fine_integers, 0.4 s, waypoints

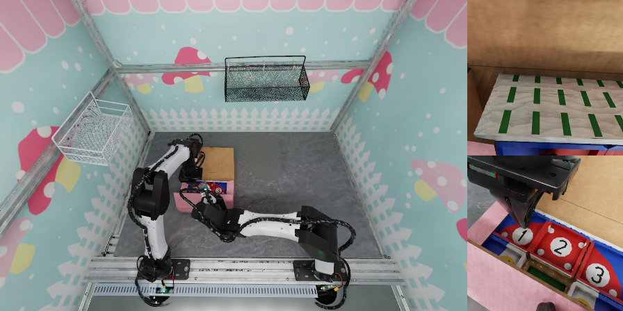R 241 140 133, 76 36 -54, 46 -89 4, 0. L 341 224 62, -17 0 -99, 2 -100 0, 0. Camera -89 23 881, 59 1 -80, 1 -100 -1
24075,14039,13307,-25240,-6402,-13881,0,34116,22385,6162,-31305,-261,2603,0

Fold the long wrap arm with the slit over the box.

27617,15306,9843,-24709,-6363,-13633,0,34228,22439,4562,-31291,-344,2637,0
